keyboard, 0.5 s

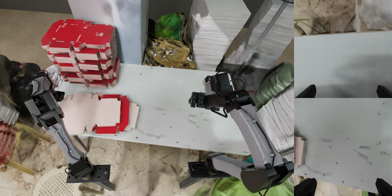R 259 657 423, -19 85 49, 97 22 -2, 88. L -540 864 520, -12 99 -3, 12 5 99, 88. Camera 907, 1 83 56, 100 -1 0

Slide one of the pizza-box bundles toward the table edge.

R> a50 f27 s10 i2 e2 j7 x5 L> d19 f4 s19 k3 q1 l1 x1
